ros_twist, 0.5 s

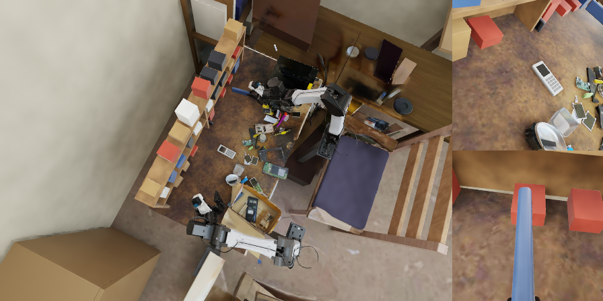R 528 -344 107, 88 8 -47, 11 -99 3, 12. L 477 266 226, 43 -75 -51, -63 -65 42, 73. Camera 386 287 1325, 10 -22 -97, -91 -41 0

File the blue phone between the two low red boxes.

right_twist: {linear: {x: 0.007, y: -0.031, z: -0.004}, angular: {x: 0.03, y: 0.03, z: -0.14}}
right_gripper: {position: 0.000}
left_twist: {linear: {x: 0.001, y: 0.001, z: 0.000}, angular: {x: 0.00, y: 0.00, z: -0.01}}
left_gripper: {position: 0.074}
